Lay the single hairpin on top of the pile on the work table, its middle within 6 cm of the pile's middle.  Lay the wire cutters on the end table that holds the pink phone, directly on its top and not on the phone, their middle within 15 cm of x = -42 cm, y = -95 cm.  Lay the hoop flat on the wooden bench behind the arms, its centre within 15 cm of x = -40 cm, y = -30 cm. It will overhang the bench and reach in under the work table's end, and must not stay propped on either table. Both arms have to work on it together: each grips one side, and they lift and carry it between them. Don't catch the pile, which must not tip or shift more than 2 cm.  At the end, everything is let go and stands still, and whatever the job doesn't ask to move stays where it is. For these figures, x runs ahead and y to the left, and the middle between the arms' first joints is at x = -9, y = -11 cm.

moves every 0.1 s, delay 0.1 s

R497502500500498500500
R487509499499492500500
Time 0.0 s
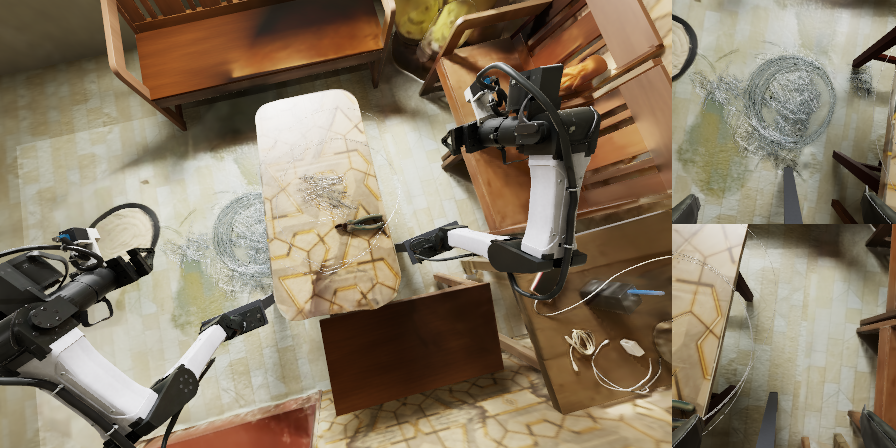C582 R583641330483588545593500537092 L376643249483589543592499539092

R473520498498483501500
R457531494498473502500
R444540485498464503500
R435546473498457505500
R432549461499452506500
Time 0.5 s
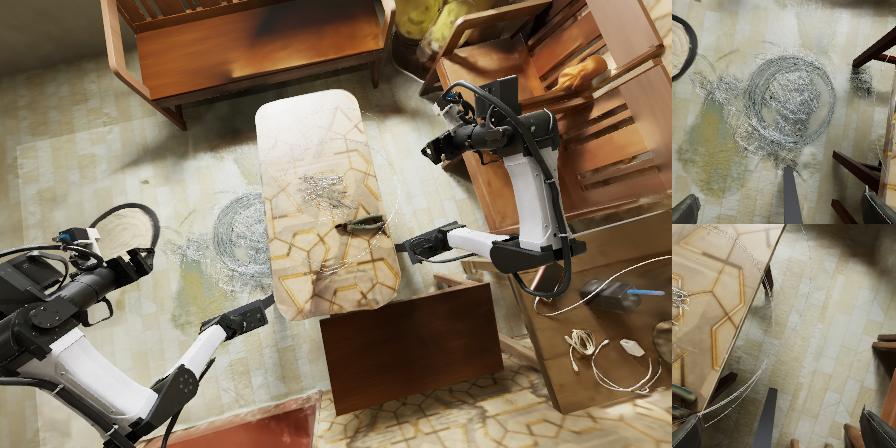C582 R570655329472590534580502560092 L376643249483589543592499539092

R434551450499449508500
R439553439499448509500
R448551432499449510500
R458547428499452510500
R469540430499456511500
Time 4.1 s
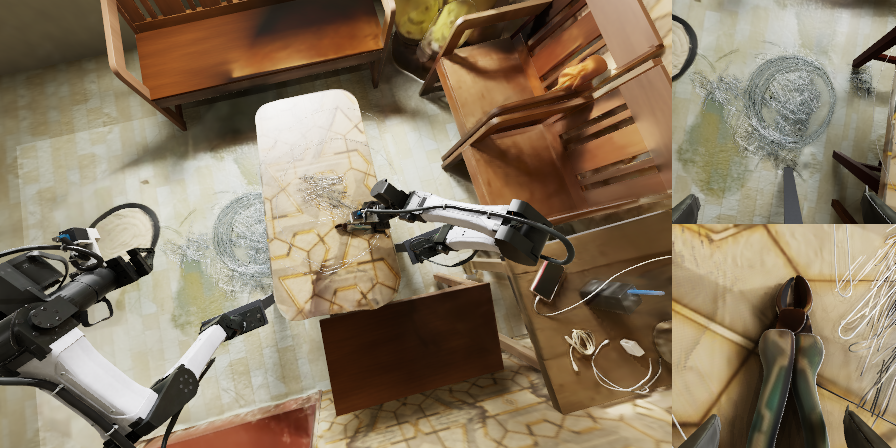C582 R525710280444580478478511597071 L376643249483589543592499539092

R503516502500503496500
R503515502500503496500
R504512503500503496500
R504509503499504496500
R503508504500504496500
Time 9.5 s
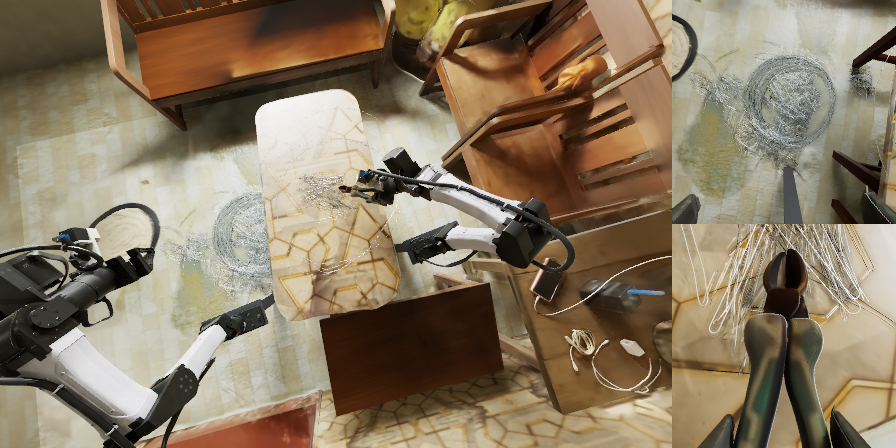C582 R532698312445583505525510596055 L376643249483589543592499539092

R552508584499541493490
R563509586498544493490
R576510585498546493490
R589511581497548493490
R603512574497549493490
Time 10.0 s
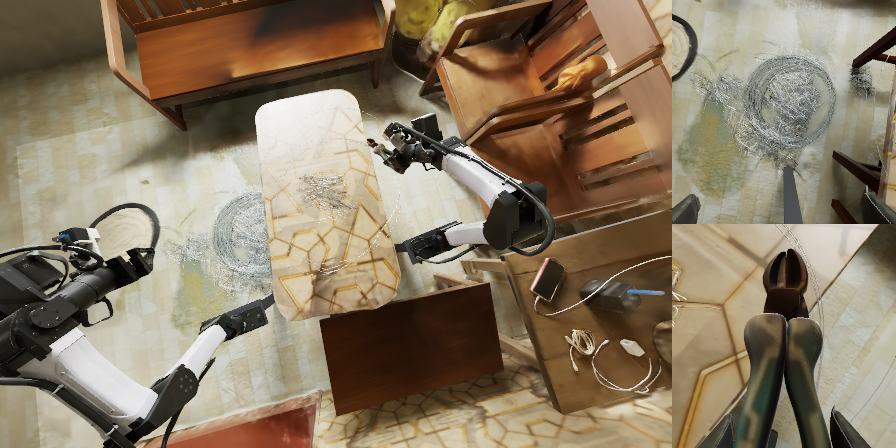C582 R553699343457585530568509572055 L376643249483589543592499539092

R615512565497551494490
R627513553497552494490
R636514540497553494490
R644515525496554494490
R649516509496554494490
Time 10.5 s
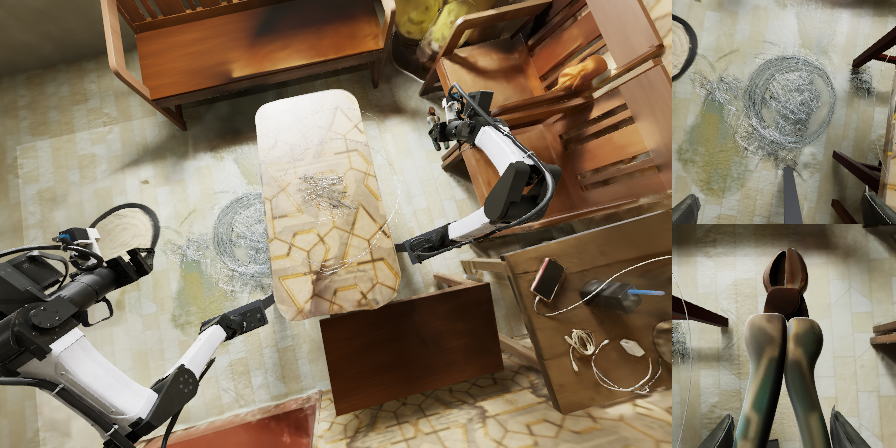C582 R601701367487587548599507514055 L376643249483589543592499539092

R603514500496538495490
R603514488496538496490
R613515475497542496490
R638517459497550496490
R605515461496539496490
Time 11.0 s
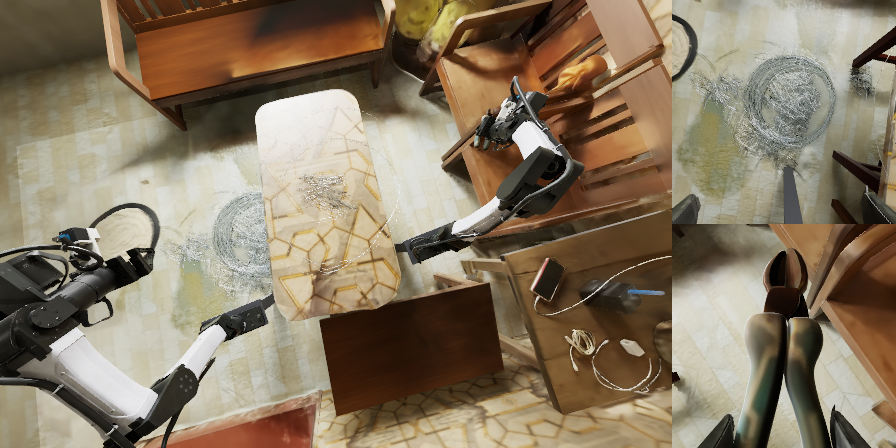C582 R654704364519587546589505454055 L376643249483589543592499539092

R600516451495539496490
R599516440496540496490
R613518421497546496490
R585516431495537497490
R578516422494537497490
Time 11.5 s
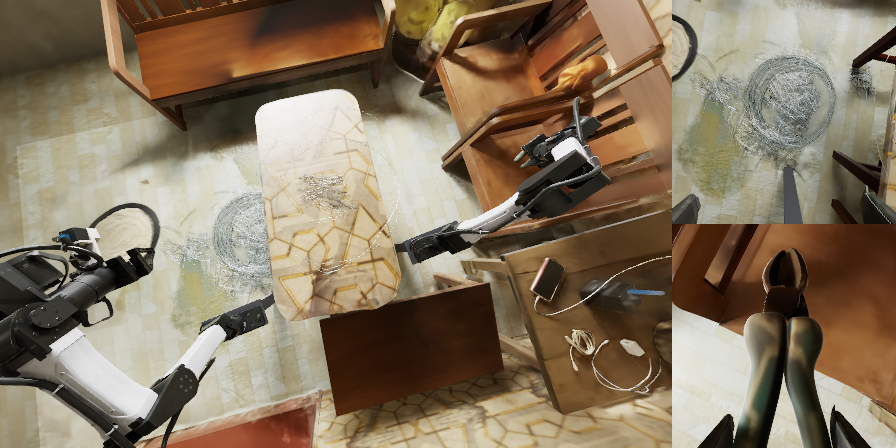C582 R692708344539587531559502419055 L376643249483589543592499539092

R573516416495537496490
R576518400496540497490
R556517416494533498490
R549516412494533497490
R544515412495533497490
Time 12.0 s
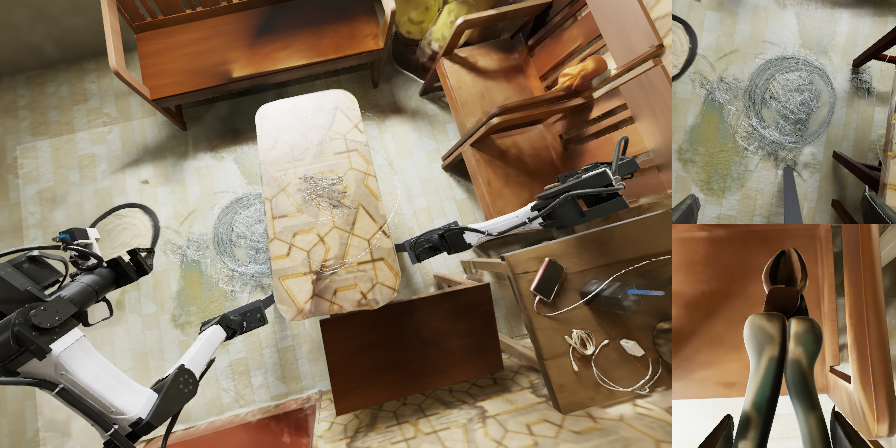C582 R720711311550586510519500402055 L376643249483589543592499539092

R543517401495535497490
R539518388494537497490
R529517390493536498490
R520515405494531498490
R513513421494526498490
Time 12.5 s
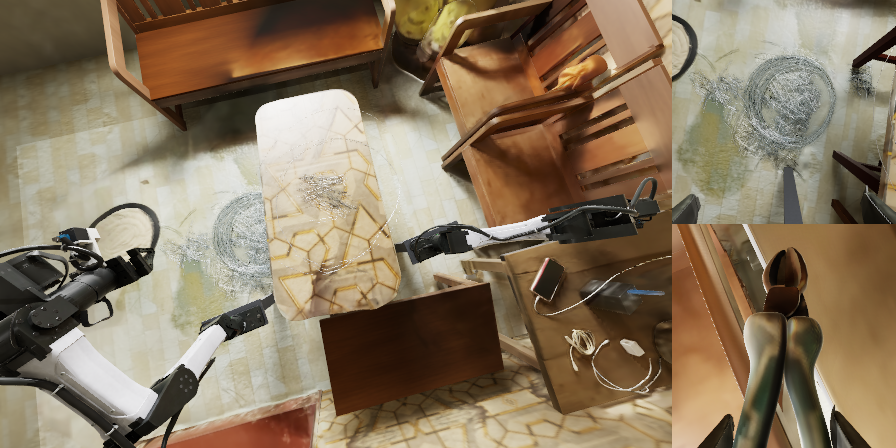C582 R735715272553584488478500403055 L376643249483589543592499539092

R508513436494522499490
R505512448494518499490
R502510462494514500490
R500509474494511500490
R500508482495509501490
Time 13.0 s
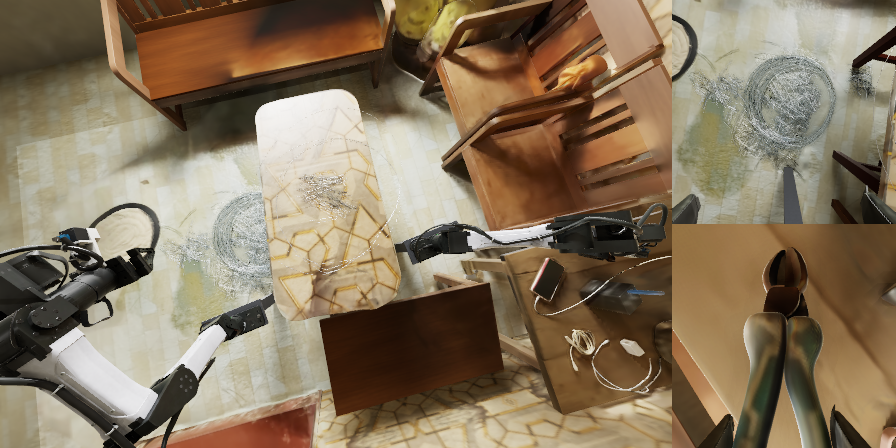C582 R738717258552583480463500407055 L376643249483589543592499539092

R499508485495508501490
R499508485494507501490
R497509485494507502490
R497509485494507502490
R497508486495506501490
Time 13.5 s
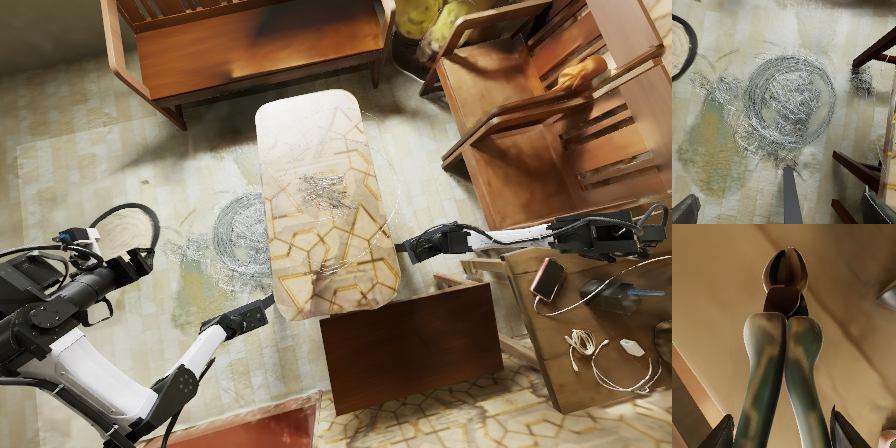C582 R738717257552583478461500408055 L376643249483589543592499539092

R498504489496504501490
R498501492497503500490
R499500495
R499500497
hold
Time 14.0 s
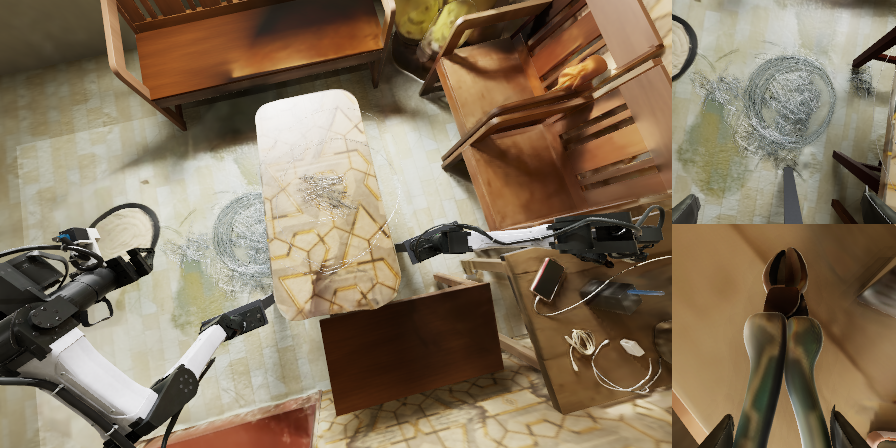C582 R738719253550582472457495410055 L376643249483589543592499539092

hold
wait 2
R500504501
R501507500
R500509500
R499512499
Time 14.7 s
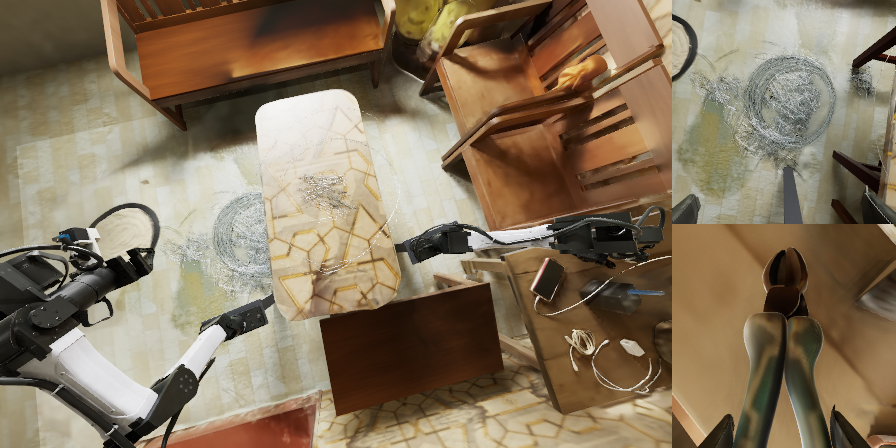C582 R738719253551581472457496410055 L376643249483589543592499539092

R500513499
R500512500
R499512500
R500511500
R500510500
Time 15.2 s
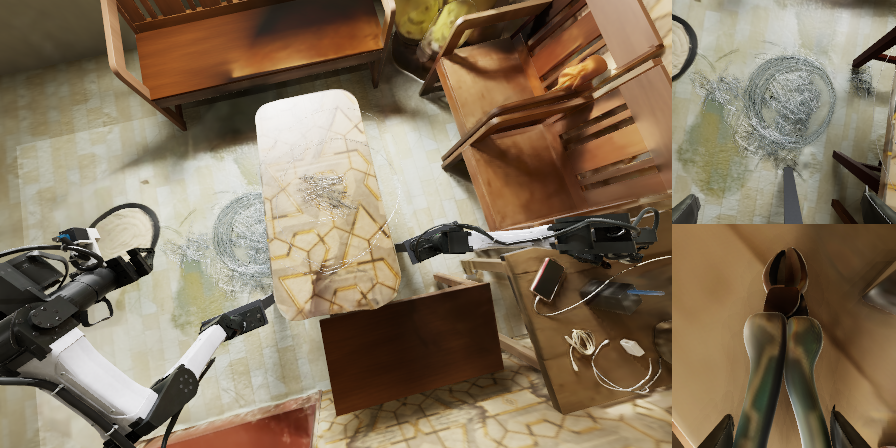C582 R739722253551581472456496410055 L376643249483589543592499539092

R499511500
R499512500
R499512501
R498512501
R498511501
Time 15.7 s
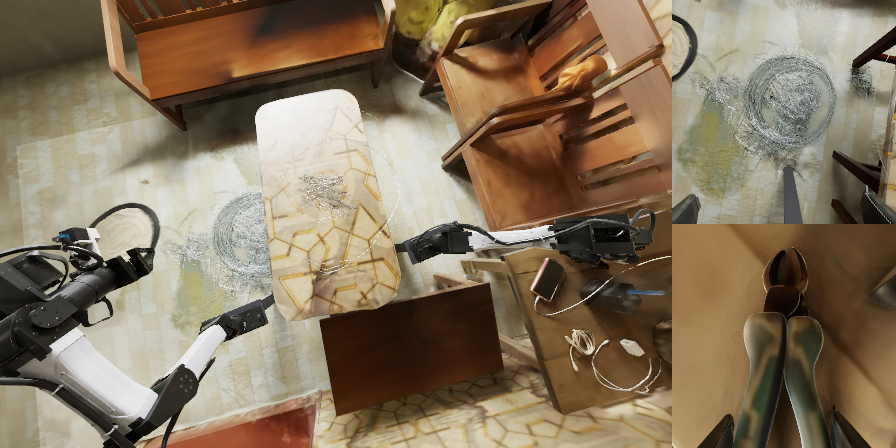C582 R740725252551581471456496410055 L376643249483589543592499539092

R497511501
R497512501
R496513501
R495514501500499503490
R495514501500499503490
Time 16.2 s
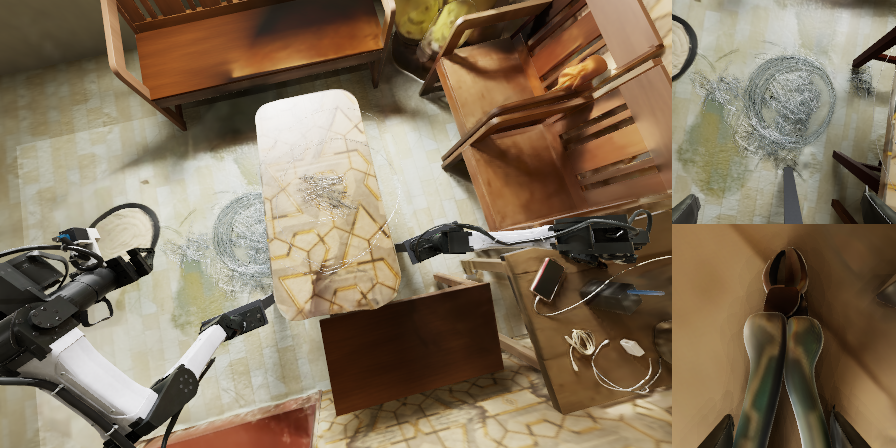C582 R740727252551581471456496410055 L376643249483589543592499539092

R495512501500499503490
R495510501
R495510501
R495510501
R495510501
R495510501
R495510501
R495510501
R495509501
R500500500500500500490
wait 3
R500500500500500500520
R500500500500500500520
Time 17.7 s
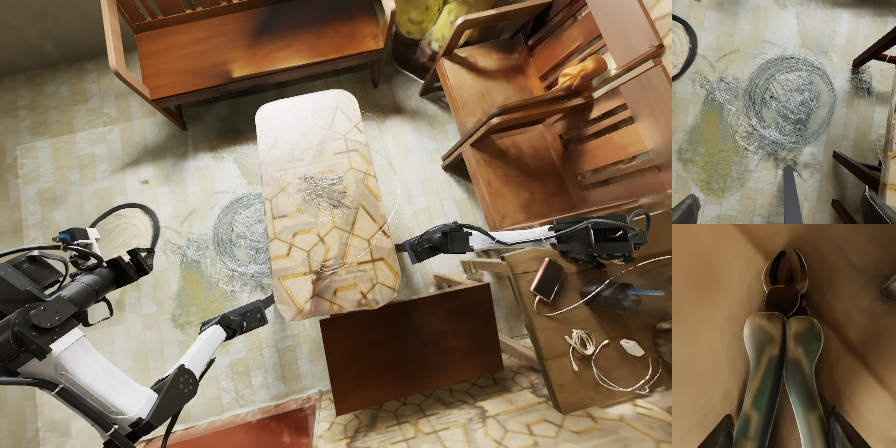C582 R740728252551581471456496410056 L376643249483589543592499539092

R500500500500500500517
R498501500
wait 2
R495486502
R493472504
R485462509
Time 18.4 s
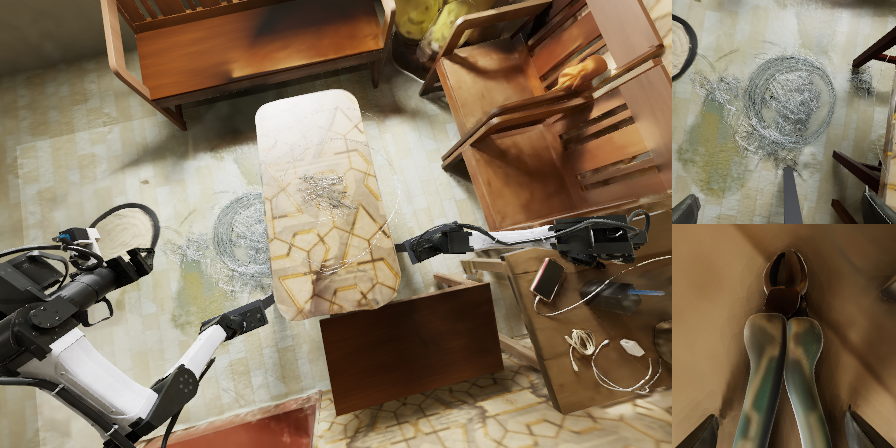C582 R739728252550582471456496410074 L376643249483589543592499539092

R481451514
R478446517500500495500
R477444522501500494500
R474448523501500494500
R472453523501501495500
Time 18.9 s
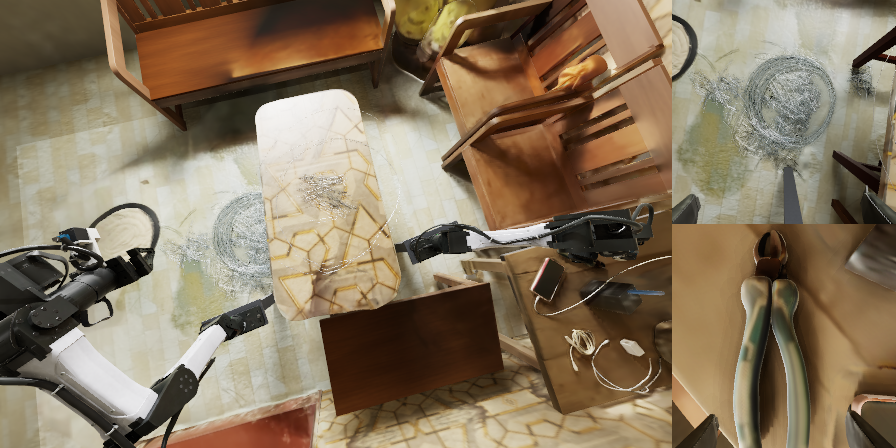C582 R729718255548583471457493410074 L376643249483589543592499539092

R482464517501501495500
R493472511501502495500
R498480506501502496500
R499483505501501496500
R500482505501500496500
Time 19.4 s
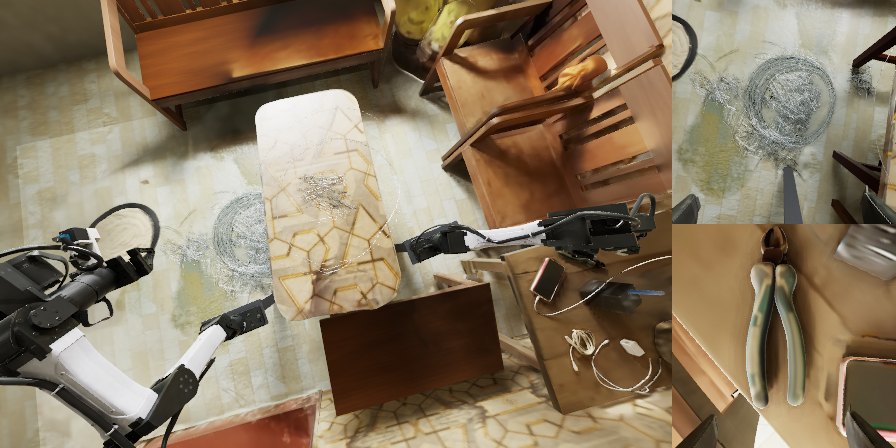C582 R723712259548582470456493410074 L376643249483589543592499539092

R500482506501500496500
R501482505501500496500
R501487504501500497500
R500495502
hold
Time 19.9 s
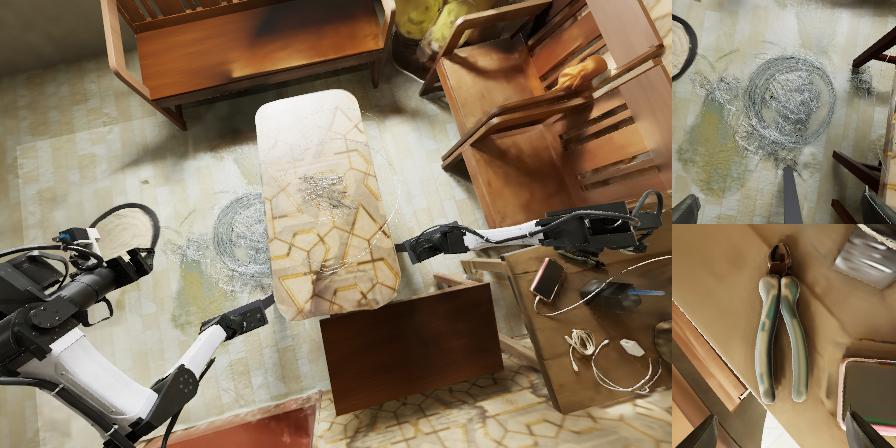C582 R724707260552581471456496410074 L376643249483589543592499539092

R499502500
R499502500
R499502500
hold
hold
hold
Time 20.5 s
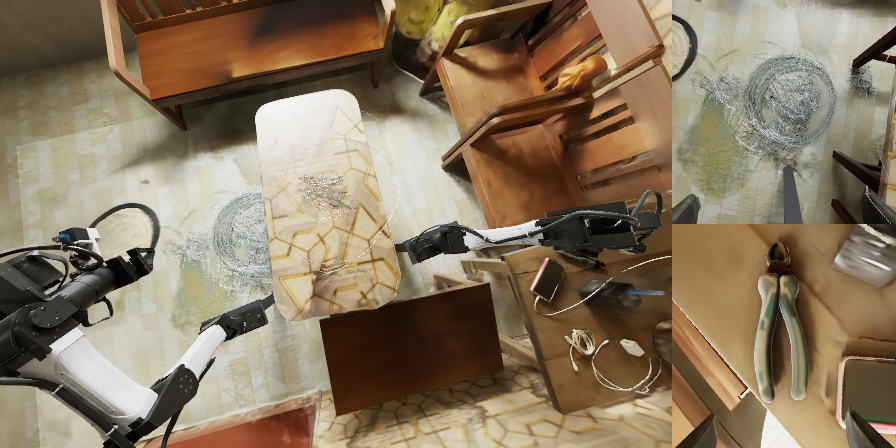C582 R723707260551581471456496411074 L376643249483589543592499539092

R500501503
R500501510500497501500
R500501521500494502500
R500501535500490502500
R500501548499486503500
R498500560499482503500
R496500571499478504500
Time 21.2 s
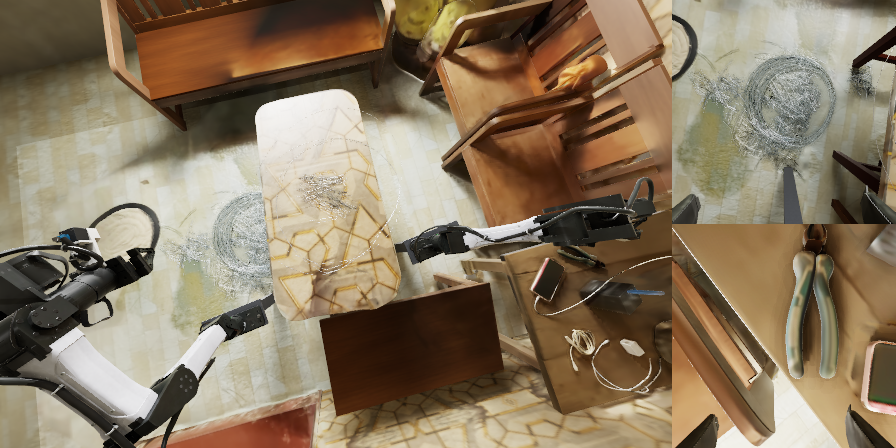C582 R720709275550583476468493406074 L376643249483589543592499539092

R493499581499474504500
R487499590499471504500
R478502597499468506500
R467505602498465507500
R457506605498463507500
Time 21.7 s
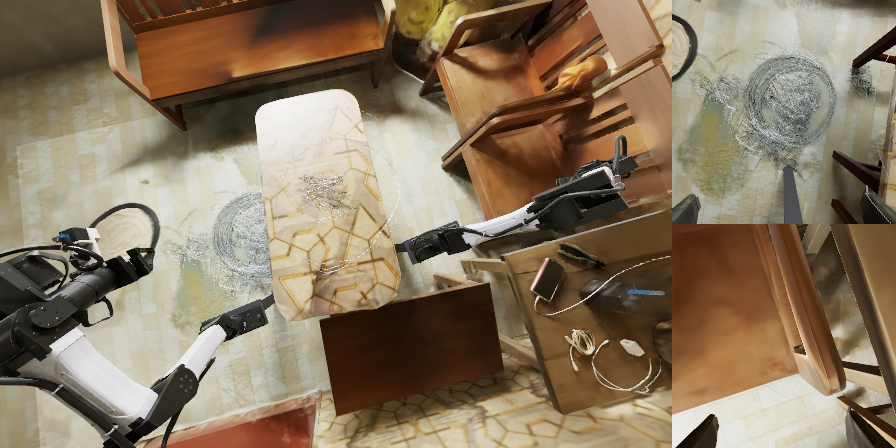C582 R712707307551586492501489401074 L376643249483589543592499539092

R444510606497461508500
R431511605495459509500
R418510603495458508500
R407509598495456508500
R395509590494455508500
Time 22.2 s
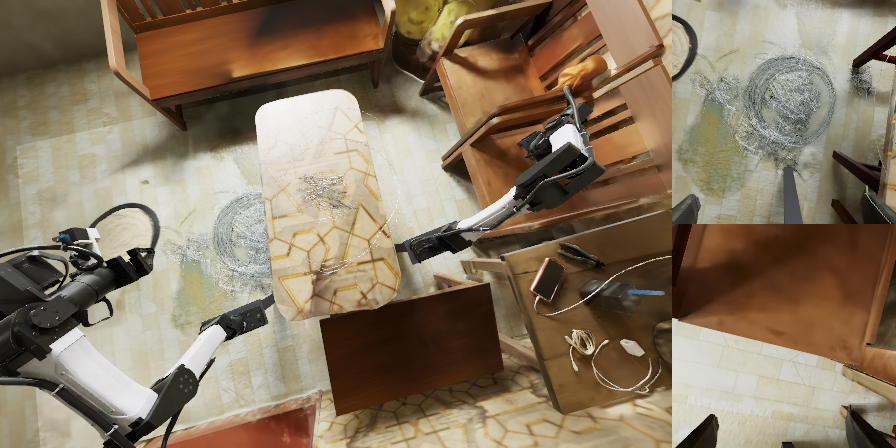C582 R677707353540591513559486421074 L376643249483589543592499539092

R385509580493454507500
R375509568493453507500
R367509555493452507500
R362509541492452507500
R358509526492452506500
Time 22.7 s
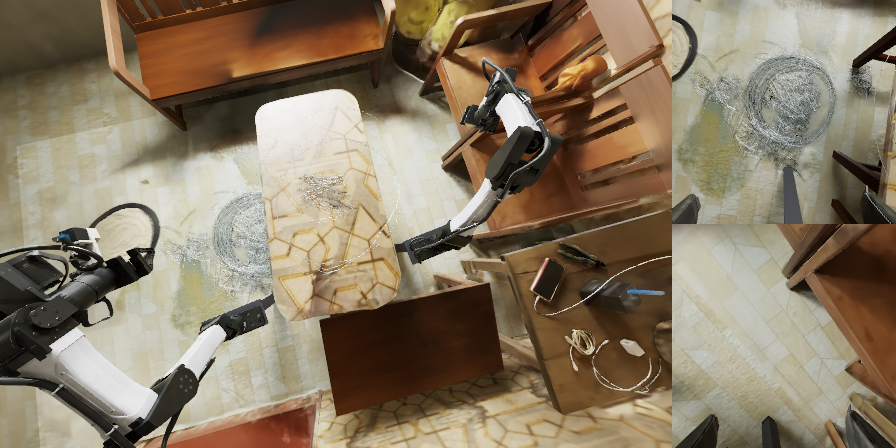C582 R629708376522595522594485468074 L376643249483589543592499539092

R356508511491452506500
R357508495491452505500
R361507481491452505500
R366507467491453504500
R373507455491454504500
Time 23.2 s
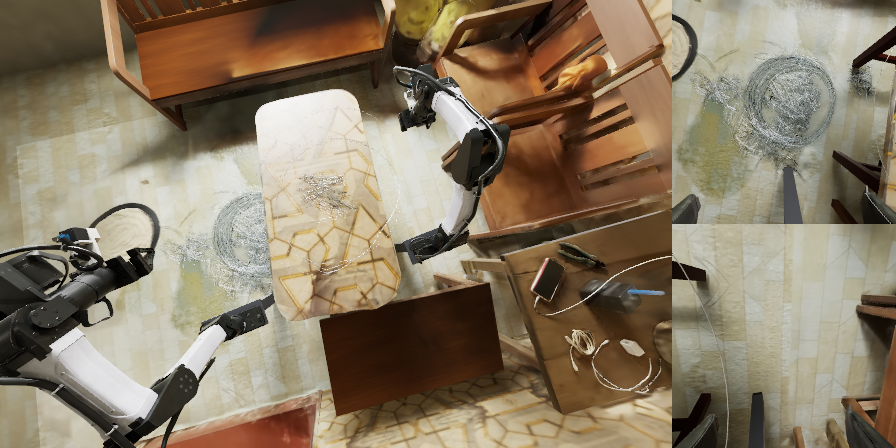C582 R563707372504598517591489541074 L376643249483589543592499539092

R382506444491455503500
R391506435490457503500
R402506428490458502500
R412506424490460502500
R423506421491462501500
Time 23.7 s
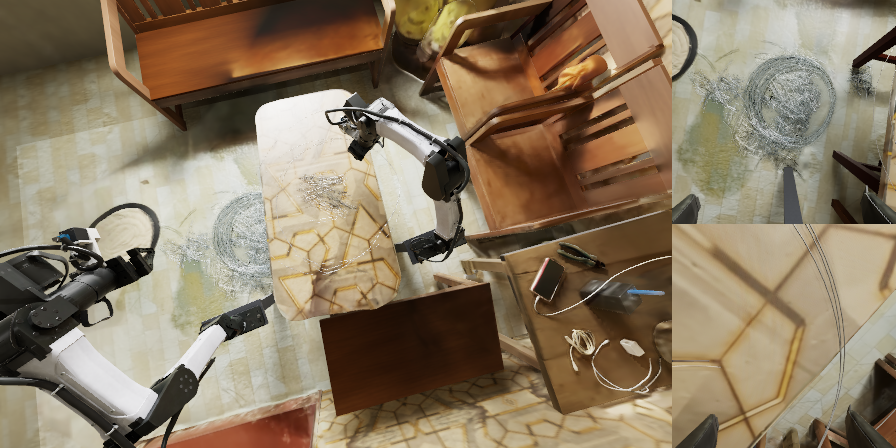C582 R519706343497600506552496585074 L376643249483589543592499539092

R433506420491464501500
R444506421491466500500
R454506424491469500500
R462506429492472500500
R469506435492475500500
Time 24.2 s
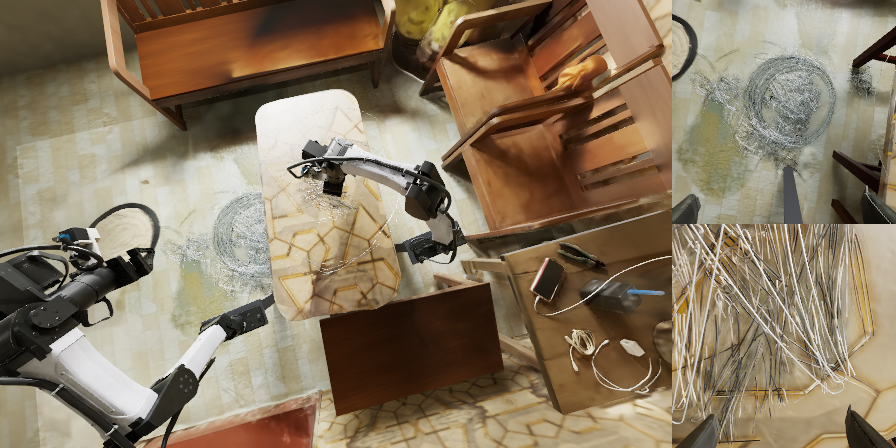C582 R499704312498600498512503599074 L376643249483589543592499539092

R475506442492477500500
R480507450493481500500
R484508459494484499500
R487508469494488499500
R490508480495492500500
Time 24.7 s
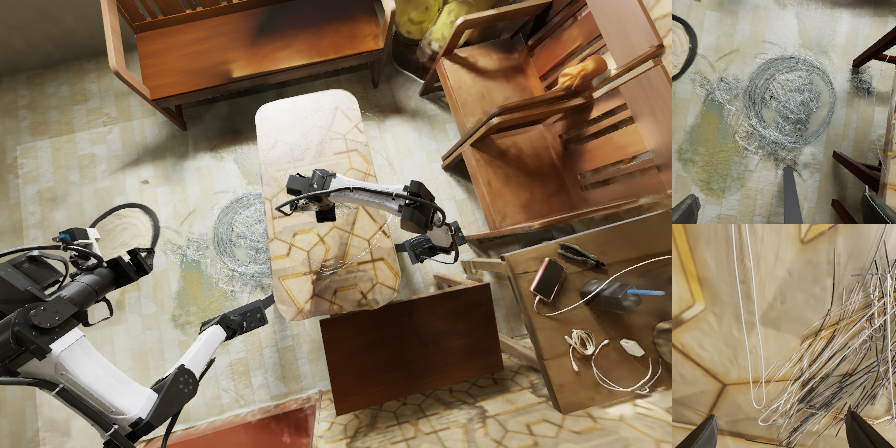C582 R492703289502600493484507598074 L376643249483589543592499539092

R492508489495495500500
R493508494496497500500
R494508496496498500500
R493509496496498500500
R493509496496498500500
R493508496496498500500
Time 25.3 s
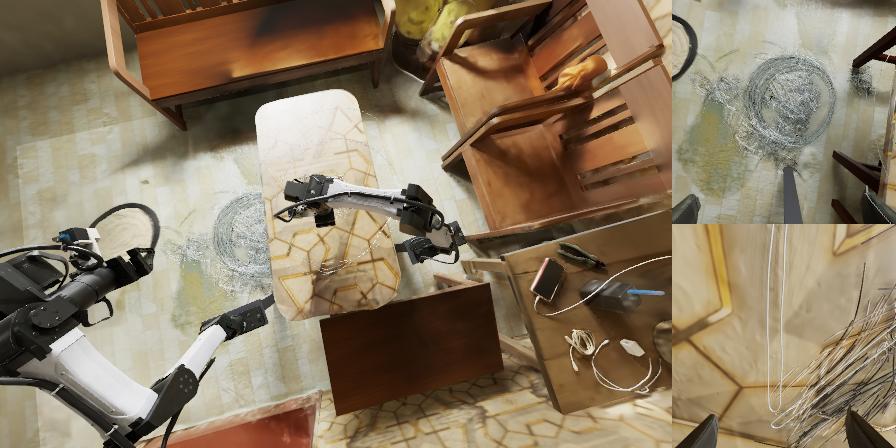C582 R492704287502600492482508598074 L376643249483589543592499539092

R496508496497498500500
R497504497
R498501499
hold
hold
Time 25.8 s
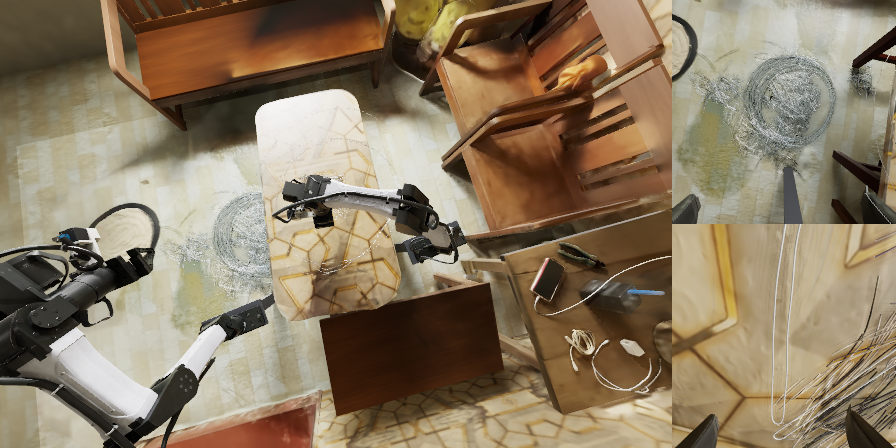C582 R490706286502599489480511597074 L376643249483589543592499539092

hold
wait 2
R496505498500501500460
R492510496500502500460
R491515494500502499471
R489518494500503500489
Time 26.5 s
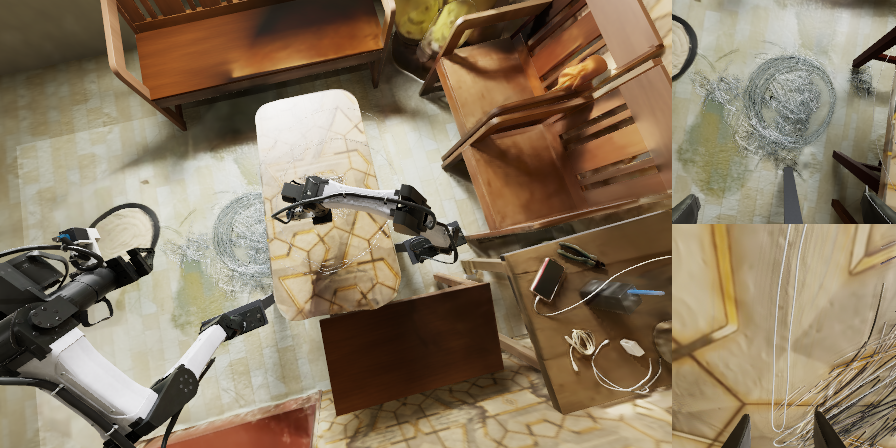C582 R489708285503599488479512597030 L376643249483589543592499539092

R491517496500503500495
R494514498500504500500
R496512498500504501500
R497507499500503501500
R502508498
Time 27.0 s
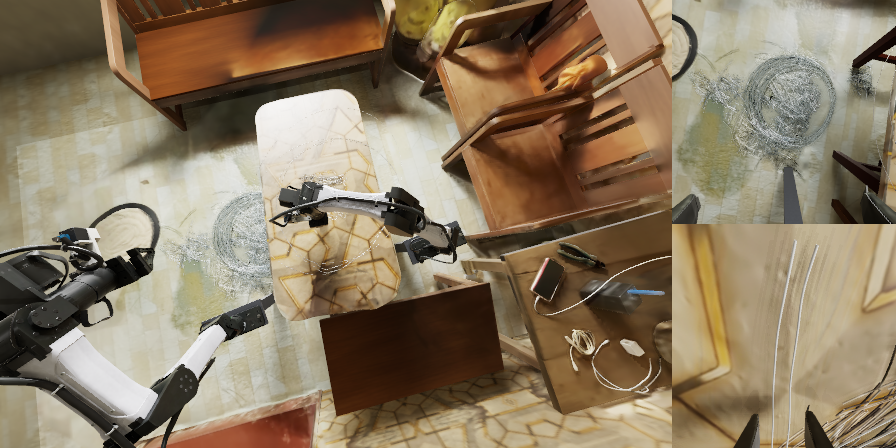C582 R486713284502599489480511597025 L376643249483589543592499539092

R505511497500502498500
R505514497500502498500
R507516497500502497500
R508515497499502497500
R508513498499503497500
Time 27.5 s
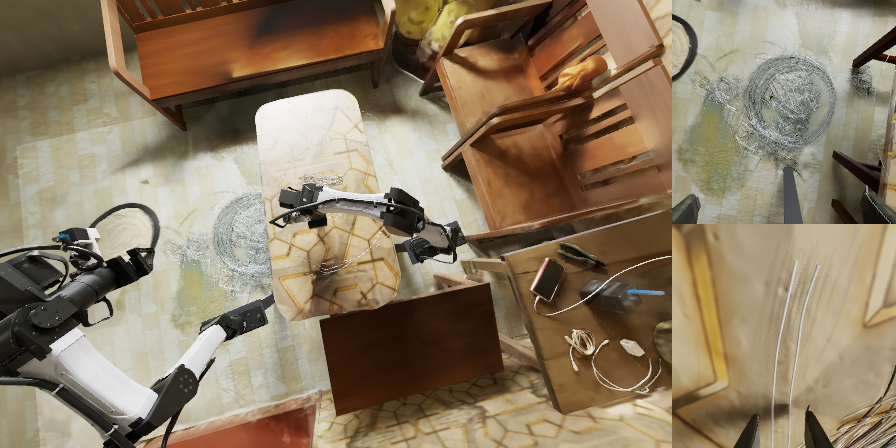C582 R485715284500599489480511597025 L376643249483589543592499539092

R508511498499503497500
R507509498500502497500
R507508498500502497500
R507508499500502497500
R507508499500502497500
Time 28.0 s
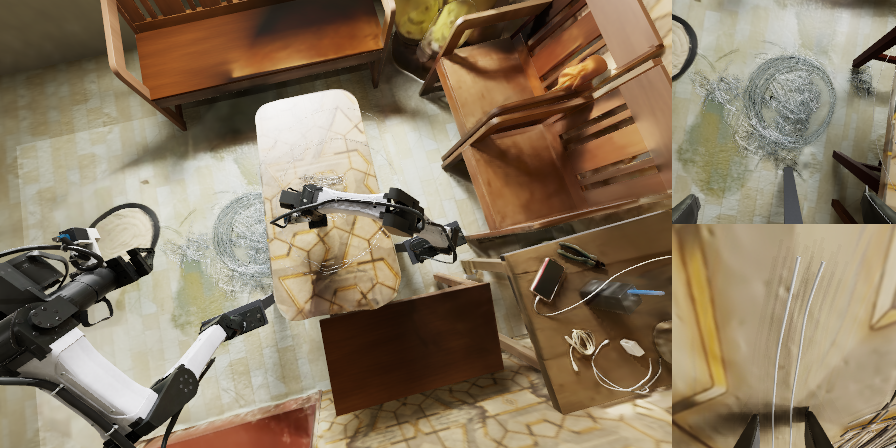C582 R485716284501599489480511597025 L376643249483589543592499539092

R505506499500502498500
R505506500
R505504500500501498495
R505502500500501498495
R505502501500501498493
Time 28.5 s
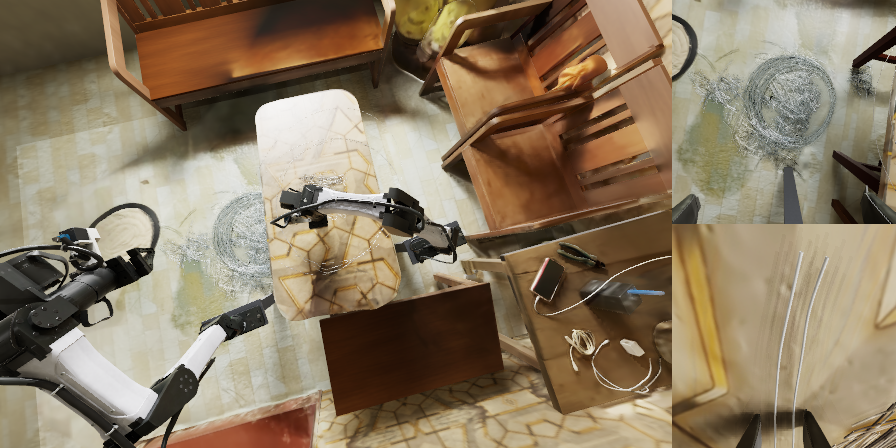C582 R485716283501599488481512597020 L376643249483589543592499539092

R505503501501501498493
R505503501501501498493
R505503501501501498494
R505503501501501498495
R505502501501501498495
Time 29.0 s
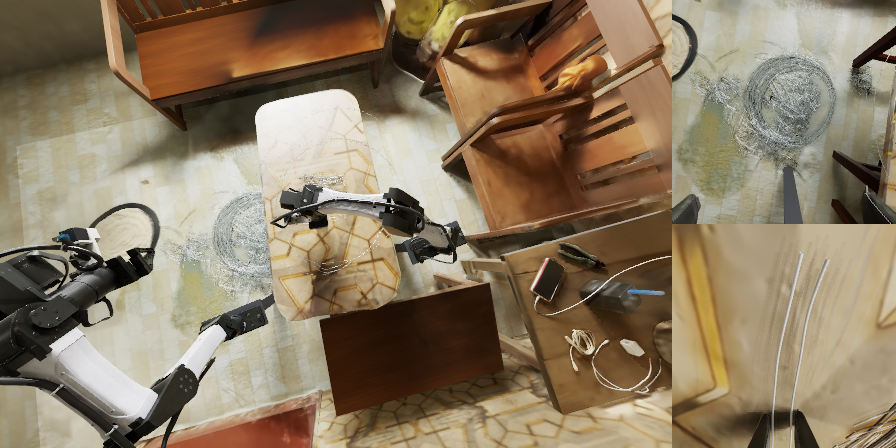C582 R485716283501599488482512598013 L376643249483589543592499539092

R505503501501501498495
R505503501501500498506
R505488503
R505474505
R505468516
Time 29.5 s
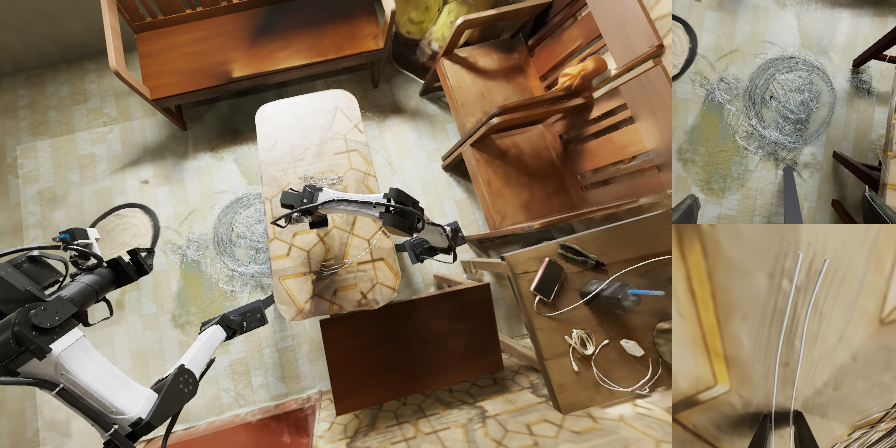C582 R487716283504599487482513598012 L376643249483589543592499539092

R498465528502500505500
R504476538502500505500
R508483547502500505500
R511486549502499505500
R513488546503497505500
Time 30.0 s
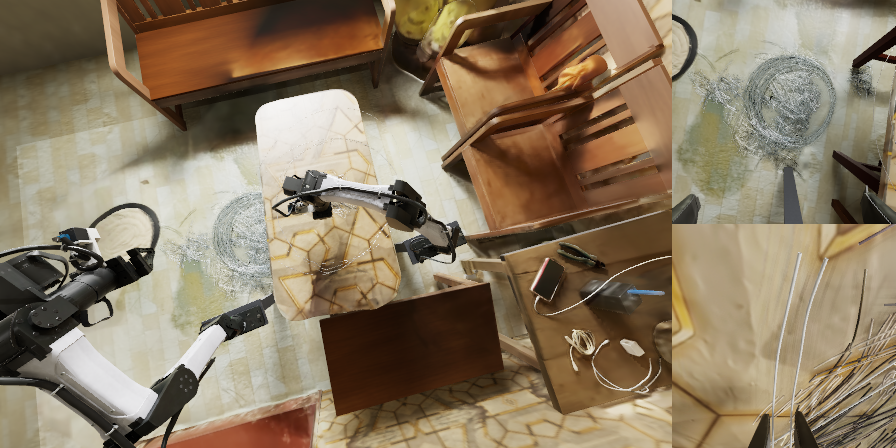C582 R491712292506599486485515598012 L376643249483589543592499539092

R509488532503496504500
R509488528503496504500
R506486527503497504500
R507487528503497504500
R506487526503498504500
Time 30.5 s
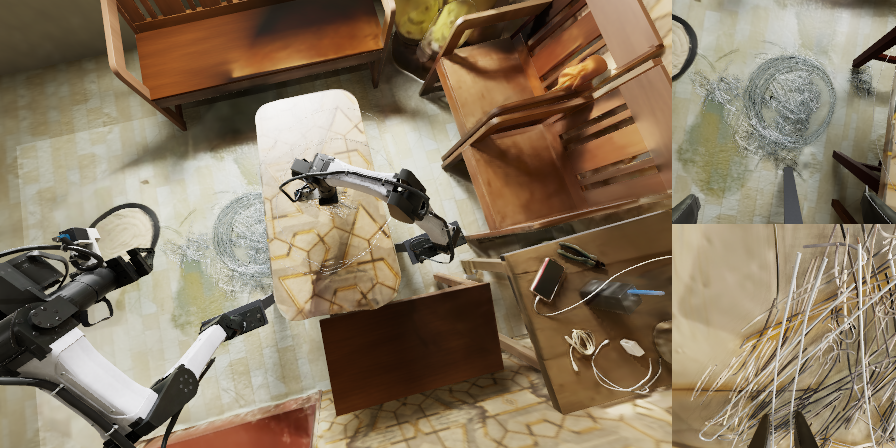C582 R496713303506599486484515598012 L376643249483589543592499539092

R504491520503498504500
R502495514502498504500
R501497511502498503500
R502497510502498503500
R501498511502499503500
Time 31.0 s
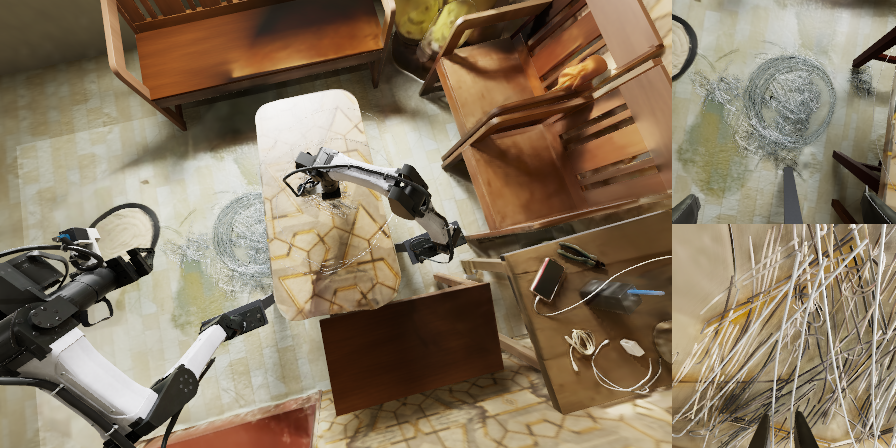C582 R497714307505599486483514598012 L376643249483589543592499539092

R503499511502499502500
R502498511502499503500
R502497510502499502500
R502494509
R500492509502499502500
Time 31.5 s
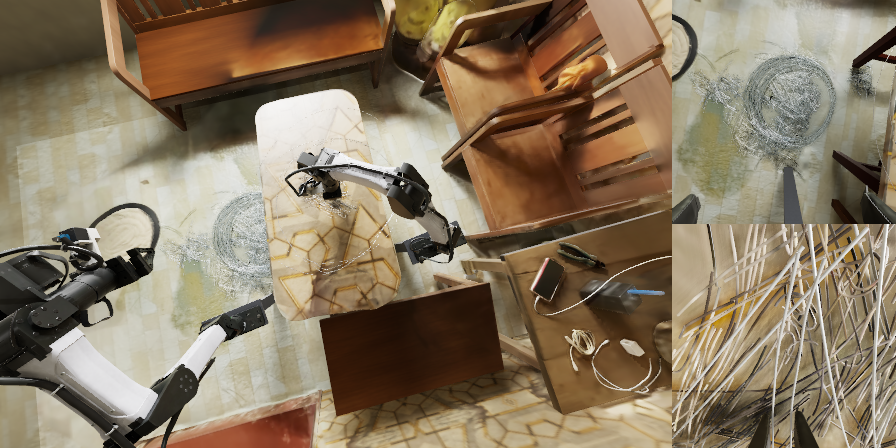C582 R498717308505599486483514597012 L376643249483589543592499539092

R500492509502499502500
R500492509502500502500
R500492508502500502500
R499493505
R498493503
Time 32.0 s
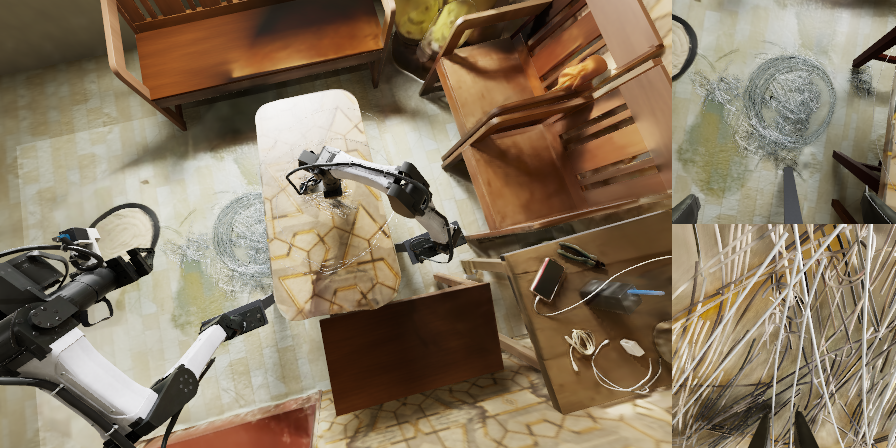C582 R499717310505599487483514598012 L376643249483589543592499539092

R497493501
R497493501
R497493501
R497493501
R497495501
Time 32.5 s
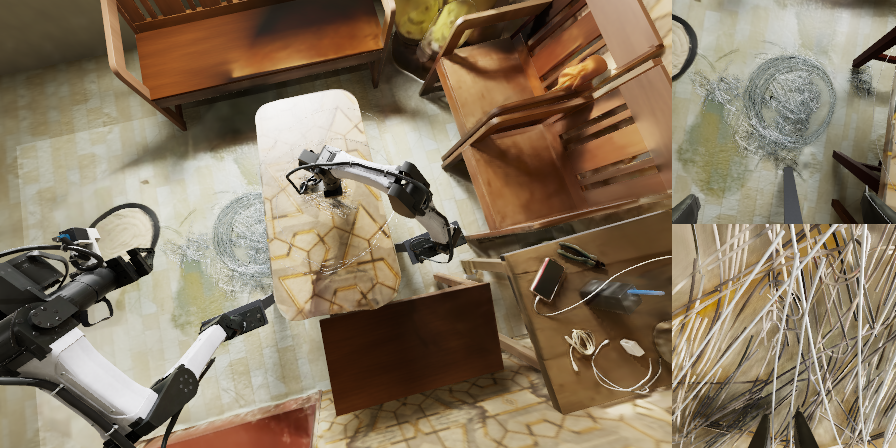C582 R499716310504599487482513598012 L376643249483589543592499539092

R498497500
R498499500
hold
hold
hold
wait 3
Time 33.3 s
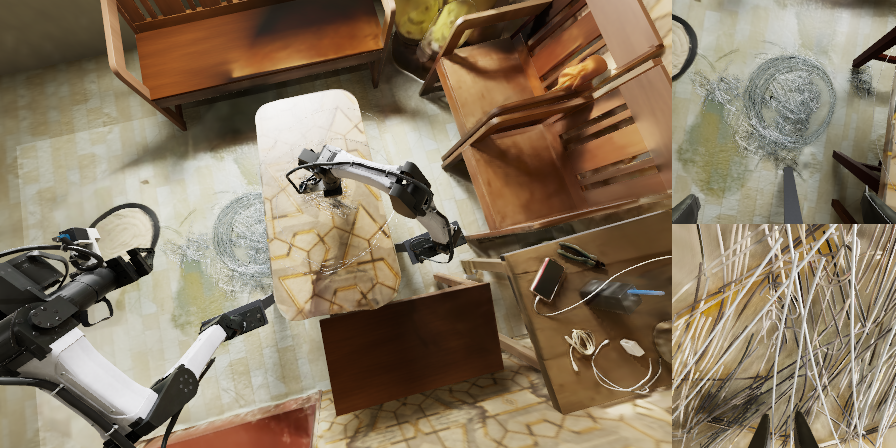C582 R498715311503599488482512598012 L376643249483589543592499539092

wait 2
R500500500500500500514 L506510509498502500460
R500500500500500500514 L513520518496504499460
R500500500500500500509 L517529524493505499460
L517533525492504499469
R500487501 L516533525492503499480
